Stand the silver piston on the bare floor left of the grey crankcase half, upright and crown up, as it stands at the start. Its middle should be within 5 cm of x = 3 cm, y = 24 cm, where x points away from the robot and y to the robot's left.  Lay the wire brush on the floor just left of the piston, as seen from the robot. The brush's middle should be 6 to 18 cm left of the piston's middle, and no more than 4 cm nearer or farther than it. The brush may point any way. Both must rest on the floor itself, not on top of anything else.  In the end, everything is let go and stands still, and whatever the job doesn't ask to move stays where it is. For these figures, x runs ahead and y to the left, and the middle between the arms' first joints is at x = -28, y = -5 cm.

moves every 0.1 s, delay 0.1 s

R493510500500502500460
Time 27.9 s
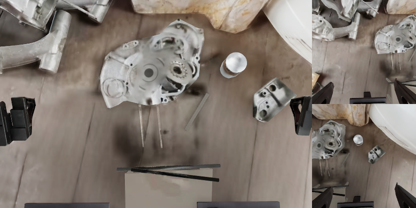C581 R574615269501588547600500497092 L438615271503589546600498498092

R487521500500505500460
R481529500501508500476
R479529498502511500494
R480529498502513500500
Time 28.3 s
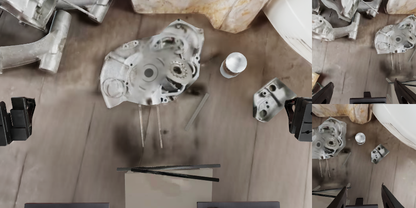C581 R569624270502589546600500496048 L438615271503589546600498498092

R482530498502515500500
R483532499502515499500
R484532499502515499500
R485531499502516499500
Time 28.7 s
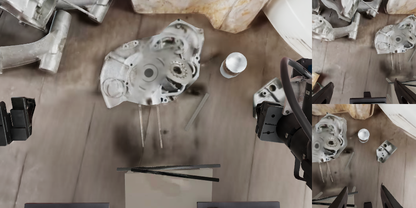C581 R560636270505589546599500488047 L438615271503589546600498498092

R485530500502516499500
R485530501503516499500
R485531501503515499500
R486533501503515499500
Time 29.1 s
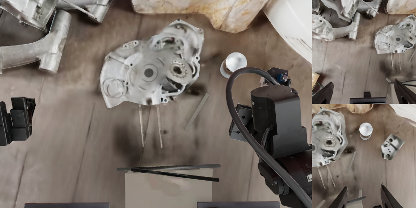C581 R553648270510589545598500478047 L438615271503589546600498498092

R486535502502515499500
R486536502502514499500
R486536502502514499500
R486535502502514498500
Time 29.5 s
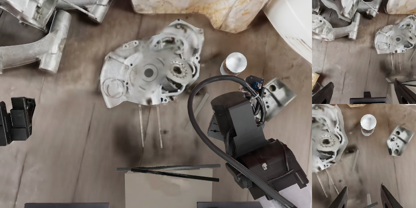C581 R546661270514589544595500468047 L438615271503589546600498498092

R486535502503513498500
R486536502503513498500
R488536501503512499500
R489537502503512499500
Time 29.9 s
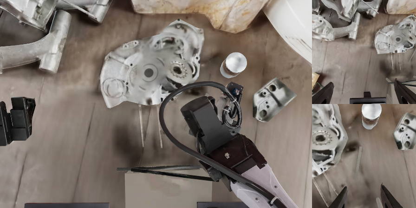C581 R539674270519588543592500460047 L438615271503589546600498498092

R490537501503511498500
R490535501502510498500
R495524501502508498500
R498519502503507498500
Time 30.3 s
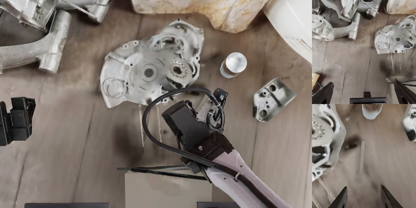C581 R535687270522589541588500453047 L438615271503589546600498498092

R498517503504505498500
R499518501502504498500
R500516500502503498500
R500512501502503498500
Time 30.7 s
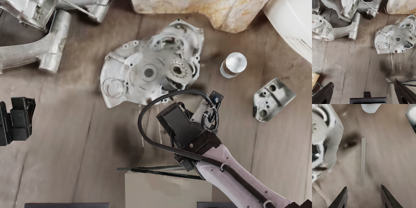C581 R533693270524588541586500449047 L438615271503589546600498498092

R500510501502502498500
R500509502502502498500
R500508502502502497500
R500509501502502497500
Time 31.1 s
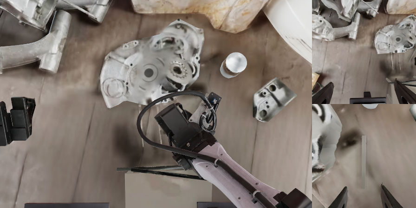C581 R533697270524588540585501448047 L438615271503589546600498498092

R500508502502502498500
R501504502502501498500
R502502501502501498500
R502501502502501498500
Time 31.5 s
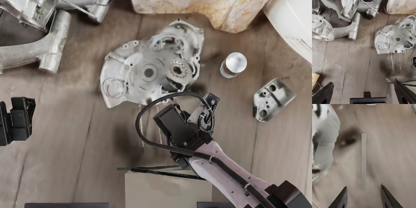C581 R533699270525588540585500447047 L438615271503589546600498498092

R501500502502501498500
R501500502502501498500
R501500502502501498500
R501500502
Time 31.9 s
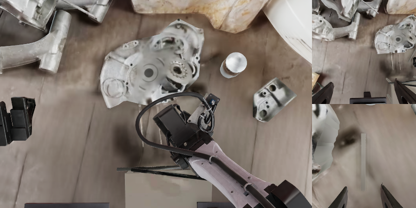C581 R533699270525588540585500447047 L438615271503589546600498498092

R501499502
hold
hold
hold
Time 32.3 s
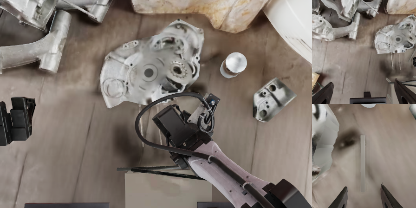C581 R533699270527587541584500446047 L438615271503589546600498498092

hold
R504510510505500497500
R509519518509499495500
R516522513506499492500
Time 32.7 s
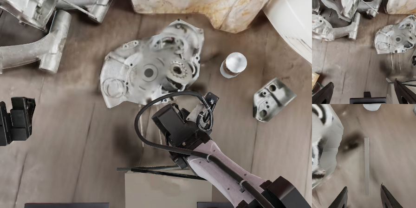C581 R532700273525585546584504446047 L438615271503589546600498498092

R520522507502499490500
R518518509502500492500
R516517509502500493500
R515515506501499494500
